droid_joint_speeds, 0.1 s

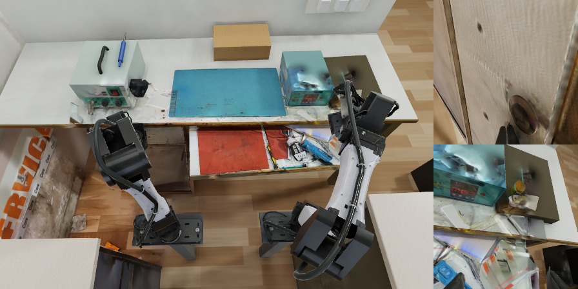R joints -32 58 49 -29 -9 -37, 288 -347 225, 76 -27 -59, -1 -92 40, 68. L joints 27 102 41 9 17 -69, 372 339 11, 66 1 -75, 75 1 66, 0. Camera -162 43 871, 48 1 -87, -2 -100 -2

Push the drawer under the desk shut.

[0.00, 0.00, 0.00, 0.00, 0.00, 0.00, 0.26, 0.01, 0.00, -0.01, 0.00, 0.00, 0.01, 1.00]
